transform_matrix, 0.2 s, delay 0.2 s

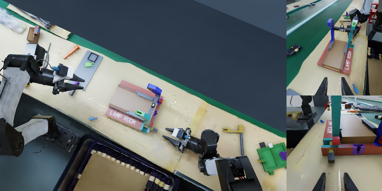R 218 -61 32, -5 97 -26, 100 4 -2, 31. L 209 309 215, 34 -84 -41, -93 -37 0, 25. Camera 64 -26 1053, 24 12 -96, 45 -89 0
right matrix: 0.004 0.999 -0.047 0.218 0.255 0.044 0.966 -0.061 0.967 -0.016 -0.255 0.032; gripper: 0.031
left matrix: 0.156 -0.927 0.341 0.209 -0.382 -0.375 -0.845 0.309 0.911 0.002 -0.412 0.215; gripper: 0.025

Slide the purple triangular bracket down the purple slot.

right matrix: 0.002 0.999 -0.042 0.247 0.344 0.039 0.938 -0.099 0.939 -0.016 -0.343 0.071; gripper: 0.037
left matrix: 0.155 -0.927 0.341 0.209 -0.382 -0.375 -0.845 0.309 0.911 0.000 -0.412 0.215; gripper: 0.026
